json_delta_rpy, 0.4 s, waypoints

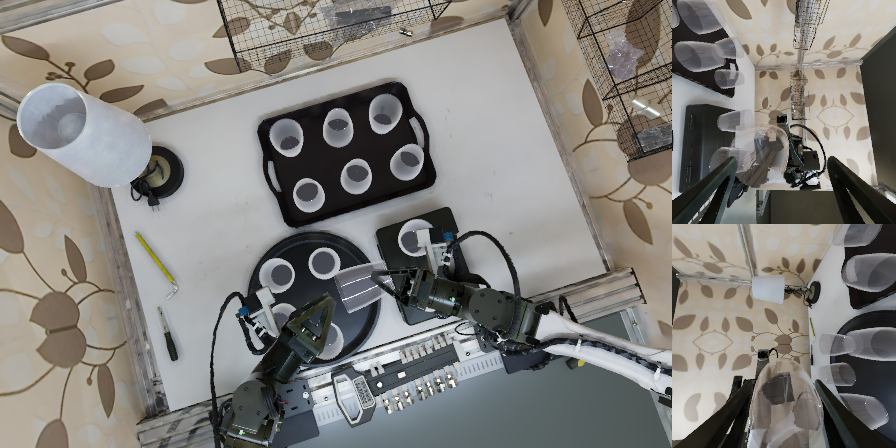R 220 -6 259, 56 82 -12, -1 -13 -99, 64. L 204 98 286, 57 -82 -4, -3 -7 100, 95. Camera 254 64 974, 11 -3 -99, -29 -96 0

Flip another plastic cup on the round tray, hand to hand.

{"right": {"position": {"x": -12.1, "y": 14.8, "z": -40.2}, "rotation": {"roll": -29.9, "pitch": -14.1, "yaw": 15.0}, "grip": 0.25}, "left": {"position": {"x": 14.4, "y": 42.5, "z": -67.4}, "rotation": {"roll": 32.2, "pitch": -6.5, "yaw": -2.5}}}
